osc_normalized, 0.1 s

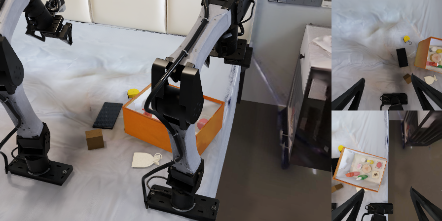R 274 -279 314, 48 -1 -88, 0 -100 1, 92. L 280 275 321, 49 2 -87, 2 -100 -1, 92. Camera -589 -366 787, 77 24 -60, 29 -96 -1

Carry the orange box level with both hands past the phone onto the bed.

[-0.013, 0.008, -0.003, 0.002, -0.013, -0.003, -0.13, 0.006, -0.025, -0.004, 0.000, 0.000, 0.000, -0.12]
